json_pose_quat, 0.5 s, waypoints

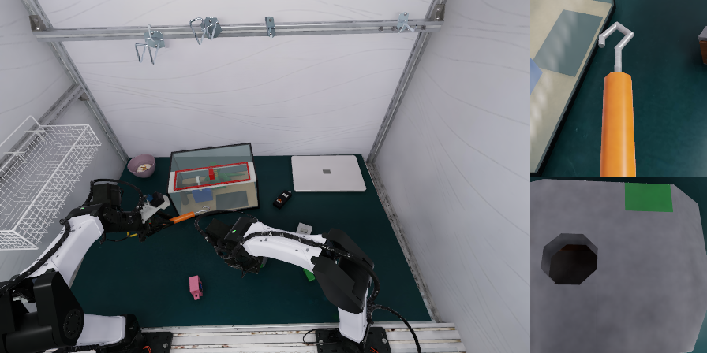R 205 -10 81, 18 0 -98, -35 -93 -6, 10. L 310 236 169, 39 -69 -61, -90 -43 -9, 19. Camera -129 -75 856, 67 0 -74, -2 -100 -2
{"right": {"position": [0.205, -0.010, 0.081], "rotation": [0.015, -0.979, 0.181, -0.091], "gripper": 0.010}, "left": {"position": [0.310, 0.236, 0.169], "rotation": [0.202, 0.749, -0.493, 0.393], "gripper": 0.019}}

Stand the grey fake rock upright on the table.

{"right": {"position": [0.198, -0.007, 0.110], "rotation": [0.059, -0.976, 0.210, 0.020], "gripper": 0.000}, "left": {"position": [0.266, 0.279, 0.135], "rotation": [0.155, 0.809, -0.371, 0.428], "gripper": 0.000}}
